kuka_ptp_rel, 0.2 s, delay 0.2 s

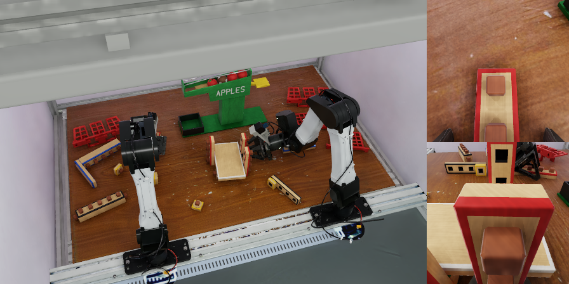R joints 17 113 34 44 -63 -31, 303 -70 48, 13 95 -27, 99 -14 0, 31. L joints -4 111 53 12 12 14, 456 239 15, 66 -26 -71, -38 -92 -1, 71. Camera -598 311 1164, 65 -19 -74, -27 -96 1

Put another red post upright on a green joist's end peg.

R: GRIP(0.0)
L: PTP_REL {A1 0.06, A2 -0.15, A3 -0.13, A4 0.01, A5 0.04, A6 0.04}
L: GRIP(71.8)
